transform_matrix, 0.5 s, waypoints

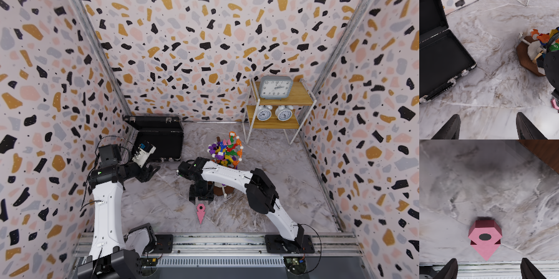R 164 80 57, -26 -2 -96, 0 -100 2, 60. L 257 288 239, 61 -46 -64, -60 -80 0, 58. Camera -129 62 879, 64 -2 -77, 0 -100 2
right matrix: 0.964 -0.002 -0.264 0.164 -0.008 -1.000 -0.019 0.080 -0.264 0.020 -0.964 0.057; gripper: 0.060
left matrix: 0.512 -0.601 0.614 0.257 -0.389 -0.799 -0.458 0.288 0.766 -0.004 -0.642 0.239; gripper: 0.058

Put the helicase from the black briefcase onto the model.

right matrix: 0.969 -0.011 -0.246 0.163 -0.005 -1.000 0.026 0.090 -0.246 -0.024 -0.969 0.032; gripper: 0.061
left matrix: 0.510 -0.602 0.615 0.257 -0.390 -0.799 -0.459 0.288 0.767 -0.006 -0.642 0.239
